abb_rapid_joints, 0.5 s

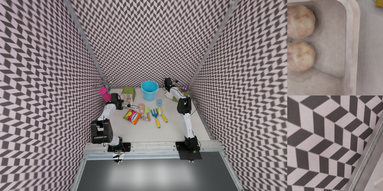R joints 12 144 131 -22 30 69, 670 -247 142, 79 -34 -51, -61 -45 -65, 93. L joints 5 84 60 -31 9 102, 379 311 128, 56 -11 -82, -81 14 -57, 54. Camera -122 75 875, 64 0 -77, -1 -100 -2
T_ROB_R: MoveAbsJ [12.0,143.9,131.2,-22.2,30.0,68.8], vmax, fine, tool0;
T_ROB_R: g_MoveTo 93.0;
T_ROB_L: MoveAbsJ [5.2,84.1,59.6,-30.9,8.7,102.2], vmax, fine, tool0;
T_ROB_L: g_MoveTo 54.5;

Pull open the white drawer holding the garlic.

T_ROB_R: MoveAbsJ [11.9,140.3,130.4,-20.9,31.2,68.2], vmax, fine, tool0;
T_ROB_L: MoveAbsJ [5.3,84.5,61.2,-33.0,9.0,102.6], vmax, fine, tool0;
T_ROB_L: g_MoveTo 55.2;
